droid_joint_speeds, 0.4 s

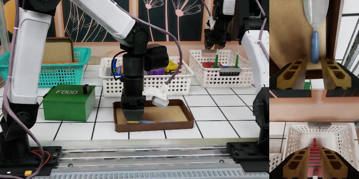R joints -3 146 141 -47 -3 -3, 637 -341 113, 61 0 -79, 1 -100 0, 22. L joints -61 106 66 -49 0 32, 158 23 19, 0 -1 -100, -100 6 0, 29. Camera -572 51 403, 93 -4 -37, -4 -100 0

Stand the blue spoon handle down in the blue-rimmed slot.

[0.00, 0.00, 0.00, 0.00, 0.00, 0.00, 0.76, -0.01, 0.02, 0.01, -0.01, -0.01, -0.01, 0.94]
